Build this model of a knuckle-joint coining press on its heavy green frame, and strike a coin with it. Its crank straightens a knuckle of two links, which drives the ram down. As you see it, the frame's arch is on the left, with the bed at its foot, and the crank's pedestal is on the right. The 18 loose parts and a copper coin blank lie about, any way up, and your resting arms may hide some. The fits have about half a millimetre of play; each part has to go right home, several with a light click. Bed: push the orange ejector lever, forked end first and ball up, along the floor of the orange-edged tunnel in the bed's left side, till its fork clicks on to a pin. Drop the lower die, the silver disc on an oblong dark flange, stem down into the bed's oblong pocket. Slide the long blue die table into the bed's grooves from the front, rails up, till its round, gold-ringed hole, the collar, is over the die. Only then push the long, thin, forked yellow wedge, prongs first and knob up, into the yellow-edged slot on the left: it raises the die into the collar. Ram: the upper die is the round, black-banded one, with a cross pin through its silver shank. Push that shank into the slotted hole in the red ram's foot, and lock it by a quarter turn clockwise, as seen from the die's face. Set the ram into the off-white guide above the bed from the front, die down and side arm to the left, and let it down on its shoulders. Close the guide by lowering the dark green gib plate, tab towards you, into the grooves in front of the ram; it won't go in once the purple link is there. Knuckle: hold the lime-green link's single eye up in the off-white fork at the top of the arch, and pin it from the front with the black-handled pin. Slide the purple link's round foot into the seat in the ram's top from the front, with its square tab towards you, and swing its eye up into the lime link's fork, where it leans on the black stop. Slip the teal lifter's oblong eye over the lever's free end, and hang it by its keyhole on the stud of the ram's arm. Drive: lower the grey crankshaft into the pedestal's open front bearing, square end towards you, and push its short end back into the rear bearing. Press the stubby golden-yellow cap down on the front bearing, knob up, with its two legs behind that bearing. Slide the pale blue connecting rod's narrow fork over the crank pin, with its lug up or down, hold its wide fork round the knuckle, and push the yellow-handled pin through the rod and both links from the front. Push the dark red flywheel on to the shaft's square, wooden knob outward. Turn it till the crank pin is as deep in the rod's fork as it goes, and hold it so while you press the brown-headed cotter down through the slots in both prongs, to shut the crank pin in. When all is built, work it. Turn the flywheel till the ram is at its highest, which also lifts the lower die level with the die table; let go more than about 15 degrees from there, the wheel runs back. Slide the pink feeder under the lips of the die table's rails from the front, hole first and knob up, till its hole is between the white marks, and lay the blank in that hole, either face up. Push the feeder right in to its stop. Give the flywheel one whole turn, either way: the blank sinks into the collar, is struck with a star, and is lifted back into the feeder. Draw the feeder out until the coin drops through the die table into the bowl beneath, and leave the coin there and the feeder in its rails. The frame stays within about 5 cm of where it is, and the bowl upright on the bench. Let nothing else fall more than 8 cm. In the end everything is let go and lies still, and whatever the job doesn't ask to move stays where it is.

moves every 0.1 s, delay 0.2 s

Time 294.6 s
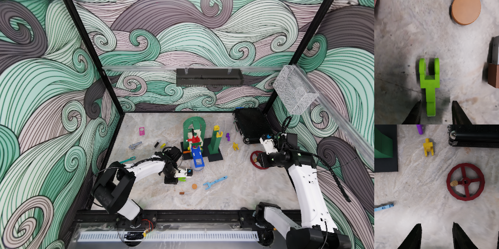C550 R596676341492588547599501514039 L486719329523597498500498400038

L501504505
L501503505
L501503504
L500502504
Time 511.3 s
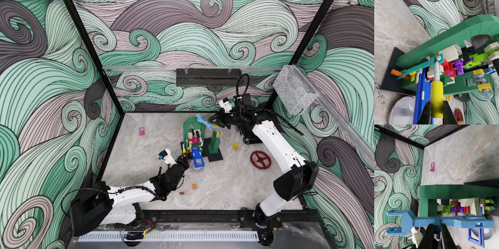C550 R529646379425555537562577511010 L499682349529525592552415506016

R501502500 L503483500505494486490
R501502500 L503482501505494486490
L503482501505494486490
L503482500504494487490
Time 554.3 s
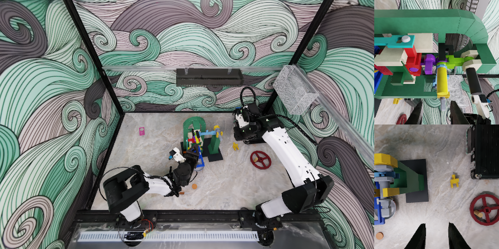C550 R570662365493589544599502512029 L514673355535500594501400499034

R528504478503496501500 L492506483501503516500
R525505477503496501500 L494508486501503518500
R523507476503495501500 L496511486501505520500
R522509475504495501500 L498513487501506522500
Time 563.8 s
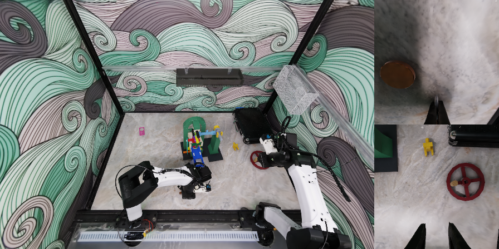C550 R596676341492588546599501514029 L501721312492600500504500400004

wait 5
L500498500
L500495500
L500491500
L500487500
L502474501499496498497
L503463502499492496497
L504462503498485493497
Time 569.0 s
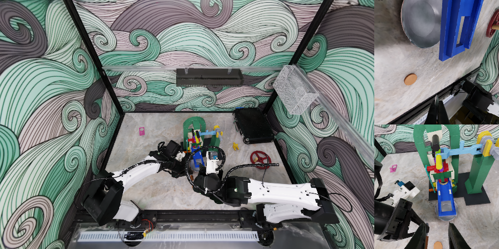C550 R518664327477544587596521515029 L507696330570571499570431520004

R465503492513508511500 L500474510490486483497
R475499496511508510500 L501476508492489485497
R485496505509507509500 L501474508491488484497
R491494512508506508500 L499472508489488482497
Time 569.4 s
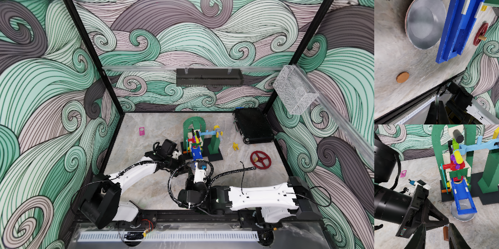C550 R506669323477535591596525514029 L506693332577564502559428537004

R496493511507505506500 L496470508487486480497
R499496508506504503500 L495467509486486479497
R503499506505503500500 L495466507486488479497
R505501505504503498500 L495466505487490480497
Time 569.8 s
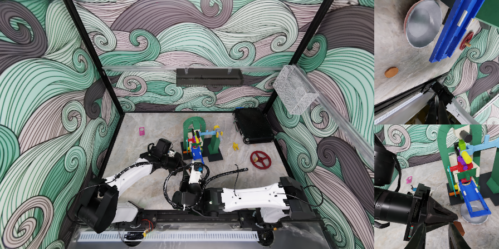C550 R502667324476530592594533513029 L504689335584554507543427554004

R506502505504503498500 L497470503490493483497
R507503505504503497500 L497473501492495485497
R506503504503503497500 L498475500493496486497
R504502502502502498500 L497477500494497487497
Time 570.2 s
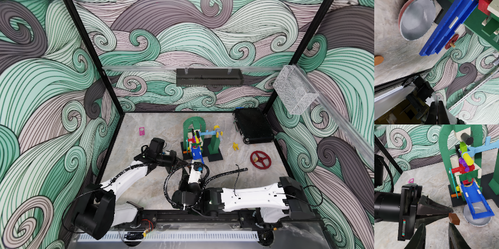C550 R502667324477528593593533513029 L502683337589544510527431567004

R502501501 L497479500496498489497
L497479500497498489497
L496479499497498490497
L496480498497498490497
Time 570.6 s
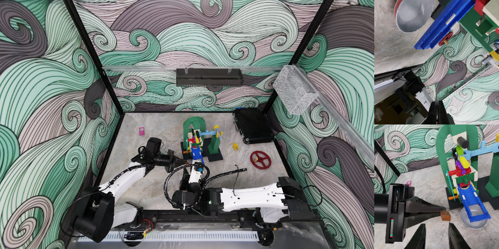C550 R503667325479527594594532512029 L500681337592538511518434573004

L498482499499500492497
L499485498500501493497
L500487498502501495497
L500488499502501495497
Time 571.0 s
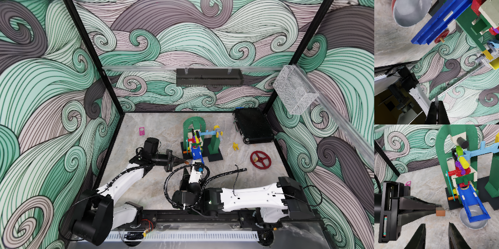C550 R503667325479527594594531512029 L499679337593534512513437577004

L500489499503501496497
L500489499503501496497
L500490499503501496497
L500493499502501497497
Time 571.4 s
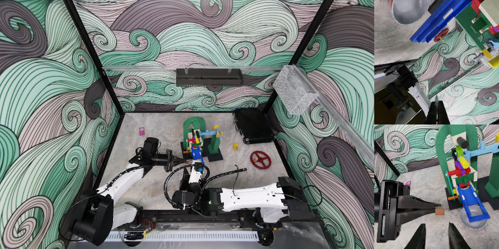C550 R503667325479527594594531512029 L499677337594533512513437576004

L500497499
hold
hold
hold
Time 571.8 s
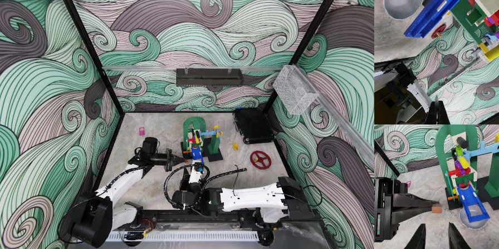C550 R503667325479527594594531512029 L500675337595530511511435575004

hold
R499502505
R498503510
R496503514500500500500
R493501513
R491500509
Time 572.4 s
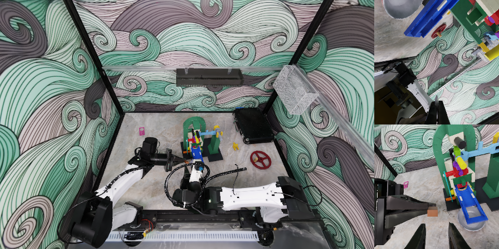C550 R504668328482527595595529510029 L500675337595530511511435575004

R491500507
R491500507
R492500508 L502500498
R492501508 L502500498
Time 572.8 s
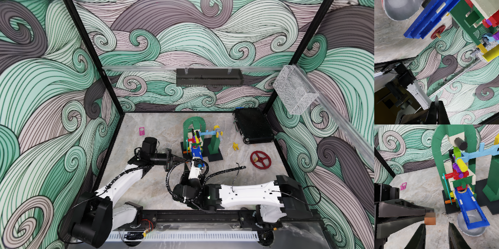C550 R503669331482527595595529510029 L499676338594530513510435575004

R493501507 L502500498
R493500505 L502500498
R493499503
R494499502
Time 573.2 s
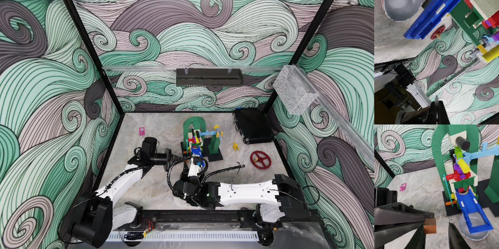C550 R503670333482527595595529510029 L499676337595530512511435575004

R494498500
R494499499
R494498499
R494498499
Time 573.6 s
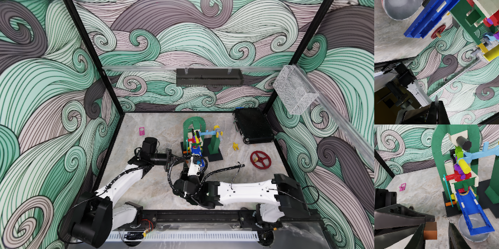C550 R503670334482527595595529510029 L499676337595530512511435575004

R495498499
R496498499
R498499500
hold
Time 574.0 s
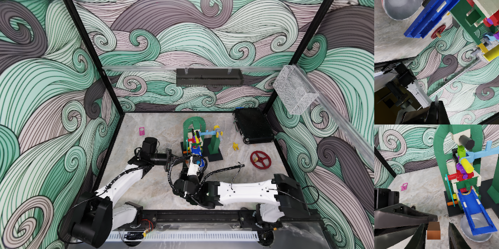C550 R502670334480527594595530511029 L499676337595530512511435575004

hold
hold
hold
R500500500500501500470
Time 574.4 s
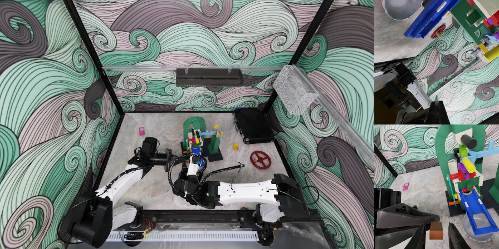C550 R501669334479527594594531512029 L499676337595530512511435575004

R500500500500501500470
R501499500500501500488
R501499500500501500488
R501499500500501500488
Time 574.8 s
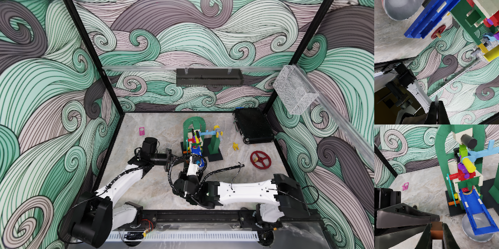C550 R501670334479527594595530512013 L499676337595530512511435575004

hold
hold
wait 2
L499499501500500500523
L499499501500500500523
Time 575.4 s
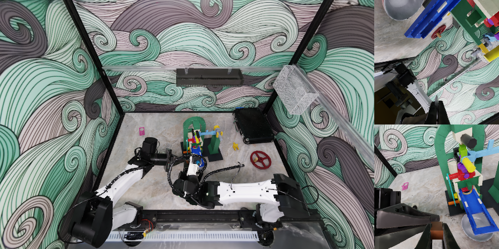C550 R501670334480528594595530511013 L499676337595530512511435575004

L499499501500500500517
R499497500
R499497500
R499497500
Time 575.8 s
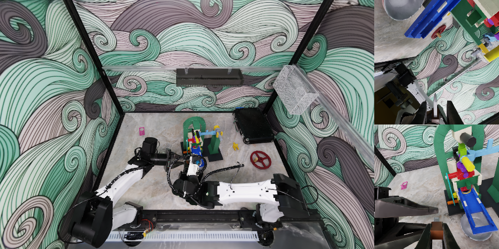C550 R502670334480528594595530511013 L499676337595530512511435575025

R499497500 L498499500
R499498500 L497498499
R499498500 L493497499
L490495499
L486492499
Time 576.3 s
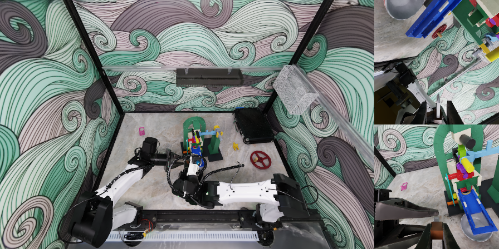C550 R502670334481527594595530511013 L499676337595530511512436576025

L484490497
L488491496
L489492495
L489493494
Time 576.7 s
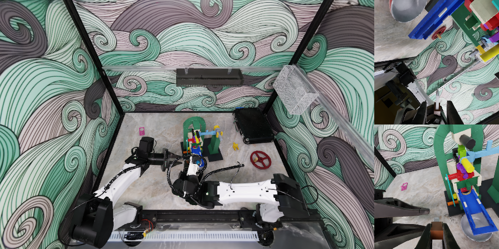C550 R501670334481527594595530511013 L494675337594530513510436576025

L488492495
L490492495
L491492494
L491493495
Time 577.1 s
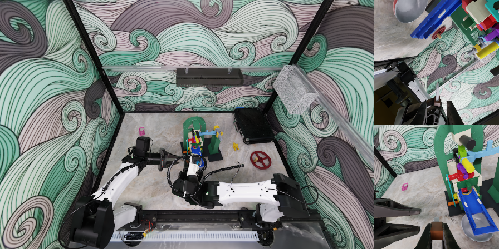C550 R501669334480527594595531511013 L491674337594530512511436576025

L490492495
L493493495
L496495495
L498496496
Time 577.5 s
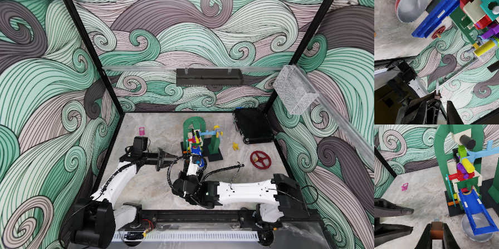C550 R501669334480527594595531511013 L489673336594530512511436576025

L498495497
L498495498
L499495499
L499495499
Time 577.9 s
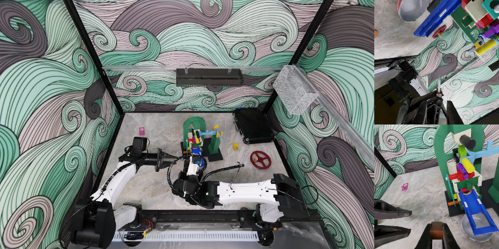C550 R501669334480527594595531511013 L488673336595531511512436576025

L500496499
L499498499
hold
hold
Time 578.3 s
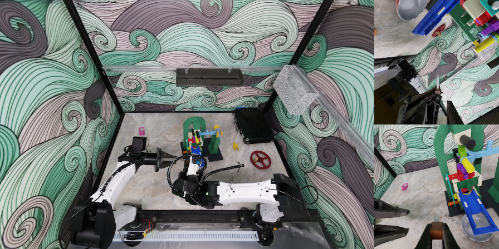C550 R501669334480527594595531511013 L488672335595530511511435575025

hold
hold
R506494497500500498490 L495500499501500502500
R511487494499500496490 L490501497502501504500
R521478499497502492490 L494504493505503509500
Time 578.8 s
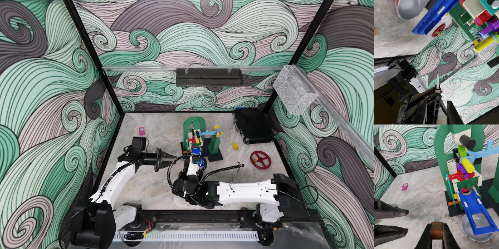C550 R501669334481527594595530511013 L488672335595530511512435575025

R531469506495503490490 L500511488507506513500
R531472508495503490490 L503516488506506513500
R535477511493502488490 L506519490507505515500
R535483512490501485490 L508519494509504516500
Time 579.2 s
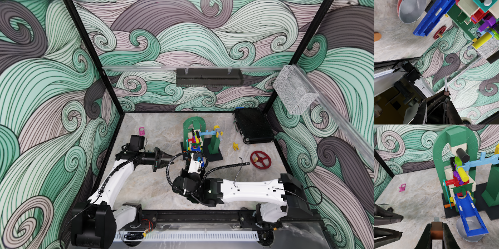C550 R506660335484529594596526508013 L487672333593536510519431570025

R533485512489500485490 L509517496510503516500
R532481514487499485490 L509517501512501516500
R532481516485498485490 L508517506513500516500
R532481518483497485490 L509517509515499515500
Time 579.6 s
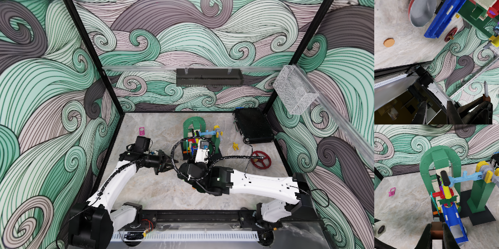C550 R514652341491537593598518502013 L490675330588547508532429563025

R532486520481496485490 L510517513515496515500
R530494521479494484490 L511515516517494514500
R524503519479493484490 L510515517515493513500
R525515518477491484490 L510514521516490512500
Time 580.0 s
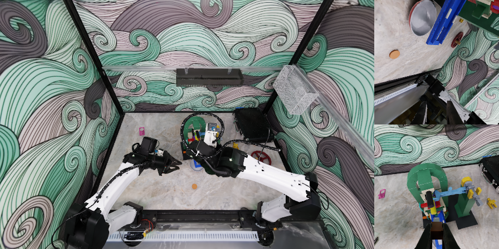C550 R524640350496548588599512498013 L494678331582556513543425551025

R528522516475490485490 L512513526517488512500
R526523511477490487490 L510511525515488510500
R524523512477489489490 L511507528516486508500
R523525512476488491490 L512506531517484507500
